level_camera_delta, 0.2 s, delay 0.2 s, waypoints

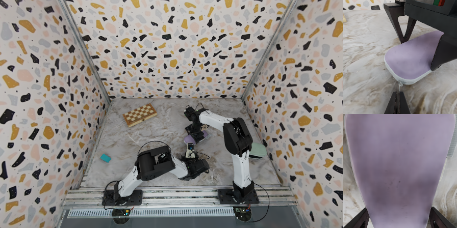R 158 831 491, -2 100 -2, 54 -1 -84, 78. L 122 843 408, 2 36 93, 100 -4 -1, 3. Camera 870, 1 77 64, 100 -1 0

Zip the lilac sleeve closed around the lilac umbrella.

R528504503499467489459 L486500491500505504497
